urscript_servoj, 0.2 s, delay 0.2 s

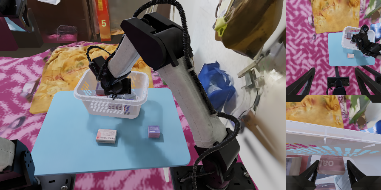R joints 39 136 80 -5 36 34, 448 10 55, 67 -21 -71, -14 -98 16, 68. L joints 11 78 97 -85 6 12, 273 266 404, 43 -3 -90, -3 -100 1, 94. Camera -166 -11 576, 73 -10 -67, -9 -99 5
servoj([0.6890, 2.3761, 1.4012, -0.0931, 0.6251, 0.5961]) # right
rq_move(69) # right
servoj([0.1999, 1.3569, 1.6980, -1.4825, 0.1121, 0.2059]) # left
rq_move(1) # left

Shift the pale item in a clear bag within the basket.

servoj([0.6885, 2.3786, 1.3978, -0.0934, 0.5927, 0.6017]) # right
rq_move(92) # right
